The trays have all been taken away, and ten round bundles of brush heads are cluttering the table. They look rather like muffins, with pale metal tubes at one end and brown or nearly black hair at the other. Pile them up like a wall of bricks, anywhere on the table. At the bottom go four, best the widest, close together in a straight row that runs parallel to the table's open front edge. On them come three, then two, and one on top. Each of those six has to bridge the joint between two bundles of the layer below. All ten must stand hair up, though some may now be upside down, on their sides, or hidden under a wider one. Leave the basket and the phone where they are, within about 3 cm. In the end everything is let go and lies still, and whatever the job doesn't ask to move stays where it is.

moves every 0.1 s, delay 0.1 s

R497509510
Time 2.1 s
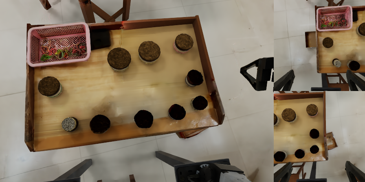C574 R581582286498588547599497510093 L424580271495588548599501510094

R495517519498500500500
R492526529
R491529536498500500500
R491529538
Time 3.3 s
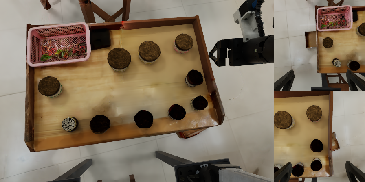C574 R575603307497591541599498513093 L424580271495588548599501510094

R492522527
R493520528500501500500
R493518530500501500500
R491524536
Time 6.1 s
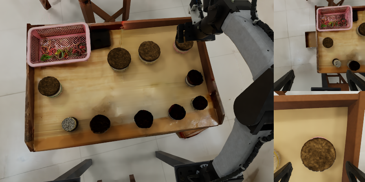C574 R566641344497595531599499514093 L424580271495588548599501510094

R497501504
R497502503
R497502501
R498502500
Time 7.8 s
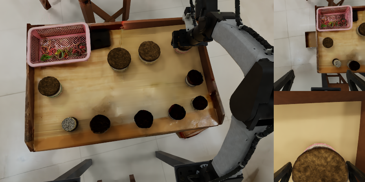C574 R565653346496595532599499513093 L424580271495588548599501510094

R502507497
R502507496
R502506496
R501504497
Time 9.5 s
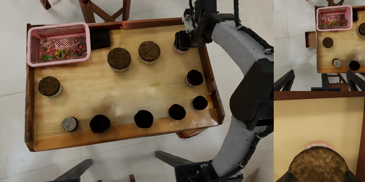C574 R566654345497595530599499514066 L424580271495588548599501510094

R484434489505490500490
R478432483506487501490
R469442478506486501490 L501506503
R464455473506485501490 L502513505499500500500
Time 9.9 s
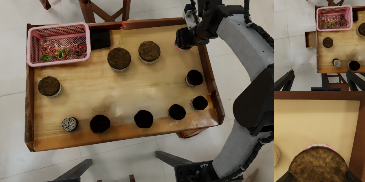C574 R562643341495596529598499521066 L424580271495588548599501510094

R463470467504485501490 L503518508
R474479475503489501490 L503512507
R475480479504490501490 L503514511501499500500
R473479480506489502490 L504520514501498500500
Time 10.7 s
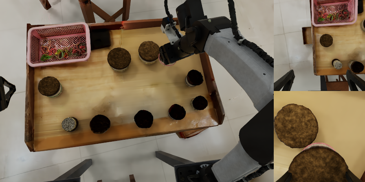C574 R544640323489597524591500543066 L427596275497591541600500509093

R468481475507488502490 L504529519
R473479482506490502490 L503523515500498500500
R471479483507490503490 L502524517500498500500
R471480482507490503490 L503526519500498500500
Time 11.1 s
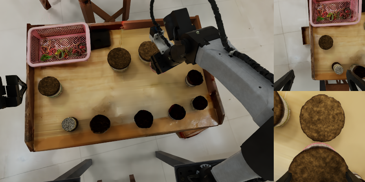C574 R535640315486596522585500552066 L429604279496591540600500509093

R469482475506489503490 L505533520499498500500
R474480482506491503490 L503526516
R473481482506490503490 L503525517500497500500
R472482481506490504490 L503526518500497500500
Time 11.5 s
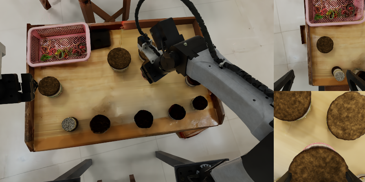C574 R527641307484597521580500560066 L430613283497593537600500509093

R468484475505489503490 L505534519
R474482481505491503490 L503528515
R473486482506491504490 L503527515499498500500
R474491481506491504490 L504527517500498500500
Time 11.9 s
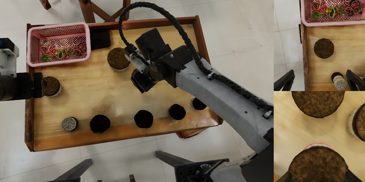C574 R519642299482597519573500569066 L432622287497594535599500510093

R473494478505491504490 L505532518499498500500
R475491484505492504490 L504529512
R482494493505494505490 L502524511499498500500
R489498500505496505490 L501519510
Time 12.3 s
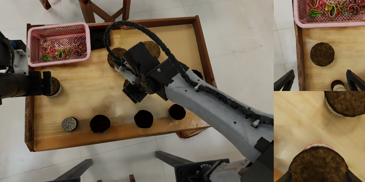C574 R513645292481597516566500575066 L433630290497594533599500510093

R493503502505497504490 L502519509499498500500
R493503502504497504490 L502519506
R492502503504497504490 L502517504
R492502503504496503490 L501514503
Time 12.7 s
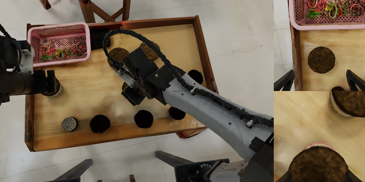C574 R511649291479596518564500576066 L434636293497594533599499511093

R493503502503496503490 L501513503
R493503501502496502490 L501513503
R493503500502496502490 L501514502498499500500
R493503500502496502490 L501514501
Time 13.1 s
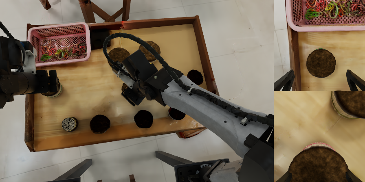C574 R511651291478596519563499577066 L434638294497594533599499511093

R493501499502497503490 L501511500
R494498500502497503490 L501508499
R494495500502498503490 L501506499
R493494501502498502490 L501506499
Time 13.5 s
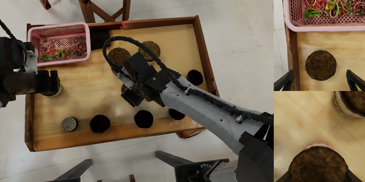C574 R511653291478596518563499578066 L434640294497594533599499512093

R494494500502498502490 L501506498
R494494500502498502490 L500504498
R495494501502498502490 L500502499
R497495501
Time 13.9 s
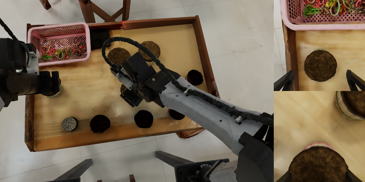C574 R510653291477596519562499579066 L435641294497595532599500512093

R498495501
R499496501
R499496500
R500496500
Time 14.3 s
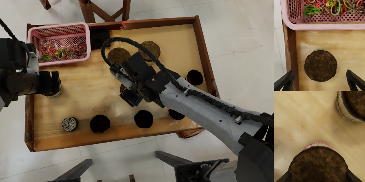C574 R509653291476595519561499579066 L435641294496595531599500512093

R500496500
R500496500
R500496500
R500497500
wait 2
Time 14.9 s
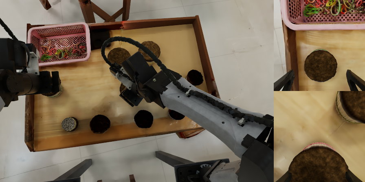C574 R509652291475595520561499579066 L435641294496595531599500512093

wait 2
R500506500499500499490 L500511500
R501511500498500498490 L501522500
R500510500 L501531499
R500510500 L501533499
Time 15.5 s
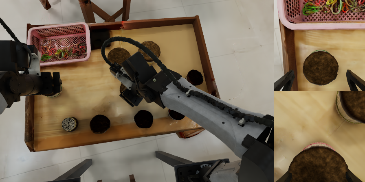C574 R509652291475595520561499579066 L435645294496595531599500512093

R501510500 L500523503
R501510500 L499514505503500500500
R501510500 L499506506503500500500
R501510500 L499502504
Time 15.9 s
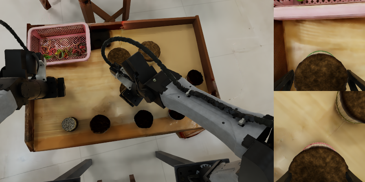C574 R509652291476595520561499579066 L435653293497595530599500512093

R500509500498500499526 L500502502
R500507501499500499526
R499502501500500500519
L500502499
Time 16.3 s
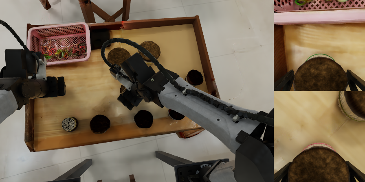C574 R509654291477595518561500579091 L435653294496595531599500512093

L500501498
L500501498
R500493501501500501500
R500484501502500502500
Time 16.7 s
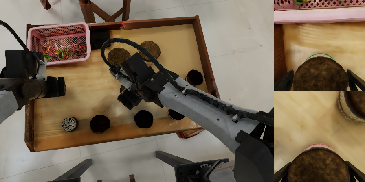C574 R509654291476595519561499579091 L435654294496595531599500512093

R500470501504500504500
R500456501507500506500
R500453501507500506500 L500500500500500500460
R500458501505501505500 L500500500500500500460
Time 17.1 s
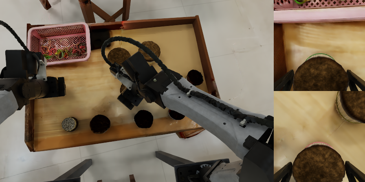C574 R509651291475595520561499580091 L435654294496595531599500512093

R502471502502501502500 L500500500500500500470
R504479503 L500500500500500500482
R509481509500503500500 L500488500503500500482
R511482516500504500500 L500476500506500500482
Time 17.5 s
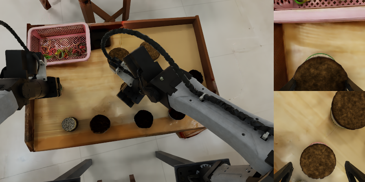C574 R508642292472593524561498580091 L435654294496595531599500512063

R515485522500505500500 L501466500506502500490
R516490525500506500500 L502456502505503500490
R516497523499505499500 L515456502504511500490
R516501522498504499500 L527458503502518500490
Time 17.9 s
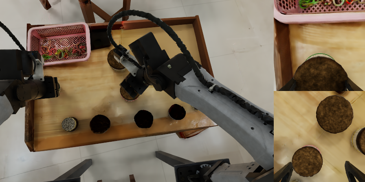C574 R510637299472592527564497577091 L435649293496594533599500512063

R512500514498503499500 L525469501502516500490
R511498515499503500500 L532476499501519500479
R511498517499503500500 L537481497501521500478
R509498515 L531482500502517500478
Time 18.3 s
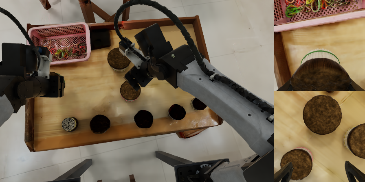C574 R514637306473592528567497574091 L443642292501595532600500496066

R512499517499503499500 L536480502503519499490
R512499517499504499500 L538480503504520499490
R510499514499503500500 L530481504504517499484
R512499517499504500500 L536483503504519499484
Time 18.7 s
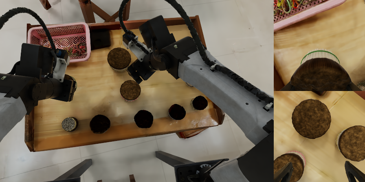C574 R516638311474592528569497572091 L452642291506595530598500480060

R513499518499504500500 L539484503503520499484
R510498515499503500500 L531485503503517499490
R511499516499503500500 L537487503502519498490
R512500517499503499500 L539491501501520499490
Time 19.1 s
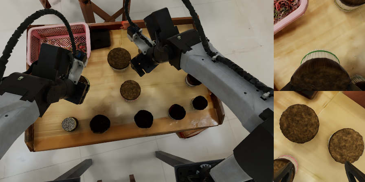C574 R519638317475592530572497569091 L464639290512595530592501460060

R510500514499503499500 L532493502501517499490
R512501516499504499500 L537495501501519499490
R513501517499504499500 L539496501500521498490
R511500515499503500500 L532495502501517498490
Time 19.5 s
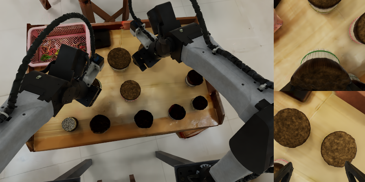C574 R522638323476592530574497567091 L474640289516595526584501445060

R513502516499504500500 L534500502501518498490
R513503514499503499500 L532504501501518498490
R511503514499503499500 L530506504501518498490
R509504511499503500500 L526508506502515497490
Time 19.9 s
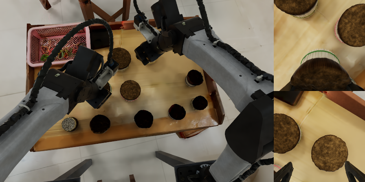C574 R524638327477592531576497565091 L481643288519596522575500434060

R508504508499503500500 L519506508503511497490
R507504506 L515504510504509496490
R506503506 L514504508504508496490
R506502506 L512504506503507497490
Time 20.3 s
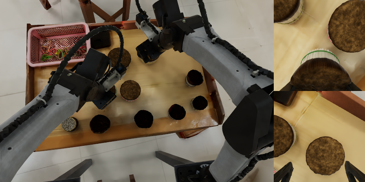C574 R526641330478592531577497563091 L486648288521596518567499426060

R505501507 L511505504502506497490
R505501507500502500500 L510506502501506497490
R504501507 L510507501501506497490
R505501506 L510507501501506498490
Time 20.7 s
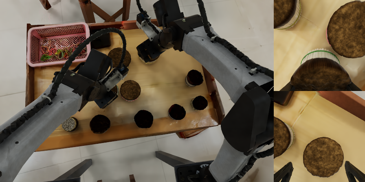C574 R526642331478593531578497563091 L487650290523596519564500423060

R505500505 L509504501501505498490
R505500504 L509501501501504498490
R504499504 L507499501501503497490
R504499503 L506498501501503497490
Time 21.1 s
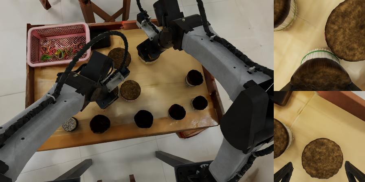C574 R527642332479593531578497562091 L488652289523596518562500422060

R504499503 L506498501500503498490
R504499503 L506498500500502498490
R503499503 L505498501
R502499502 L505497501
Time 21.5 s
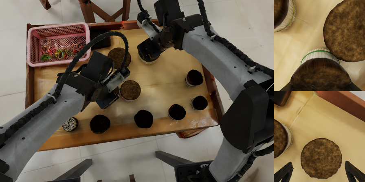C574 R527642332479593531578497562091 L489652289524595518562500421060

L504497502
L502498502
L502498503
L501497503
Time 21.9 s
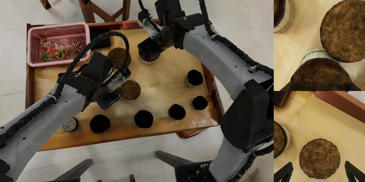C574 R527642333479592532579497562091 L490652289525595517561499421060

L501498503
L500498502
hold
hold
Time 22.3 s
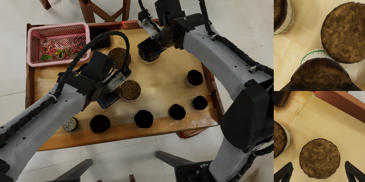C574 R527642333479593531579497562091 L490652290525595518561499421060

L499499500496500505490
L499498499492500510490
L498499497489500514490
L493503491487500518490
L488510484484499520490
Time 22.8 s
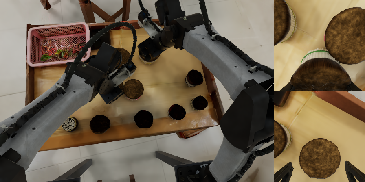C574 R527642333479593531579497562091 L493650293520597514559500420060

L484514482482498522490
L484512482486497517490
L483507483490497513490
L484503484493497509490
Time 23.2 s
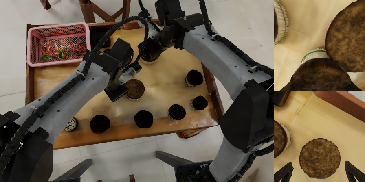C574 R527642333479593531579497562091 L493653292506600504559499419060

L487501488495498507490
L489500491497498505490
L490501493497498505490
L492501493497498504490
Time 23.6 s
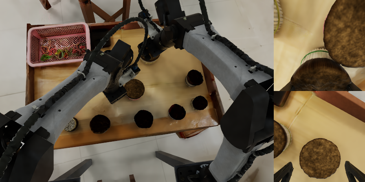C574 R527642333479593531579497562091 L491653290503600501559499419060

L494501495498499503490
L497501497
L498501499
hold
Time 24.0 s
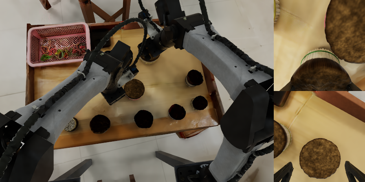C574 R527642333479593531579497562091 L490653289500600499560499420060

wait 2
L503501500
L506501501
L509501502
L511501503
L512501503
L508500502
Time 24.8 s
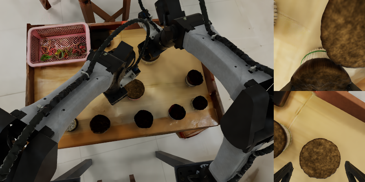C574 R527642333479593531579497562091 L491653289500600499560499420060

L504500502
L502500502
L502500502
L502500502
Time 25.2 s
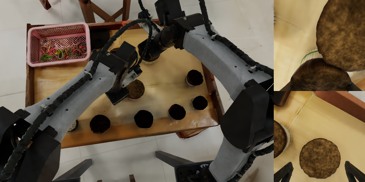C574 R527642333479593531579497562091 L493653289500600499560499420060

L502500502
L502500502
hold
hold
hold
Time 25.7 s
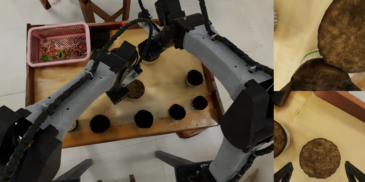C574 R528642333479593531579497562091 L493653290500600499560499420060

hold
R501500501501501499500 L500502500
R503500502 L500504500
R503504502500501498500 L500504500
R503508501 L500504500
R502515501498501498500 L500503501
R502520501497501498500 L500503501
R502525501497501497500 L500503500
R502526502497501497500 L500502500
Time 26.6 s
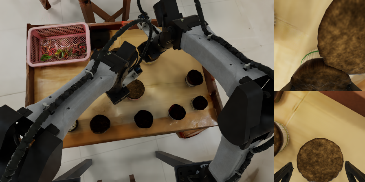C574 R528646332481594528579498562091 L493654290500600498560499420060

R501522503 L499502499499500500529
R501518503499501499500 L499502499499500500529
R500510503 L499494499501500500521
R501505502 L499486499502500499500
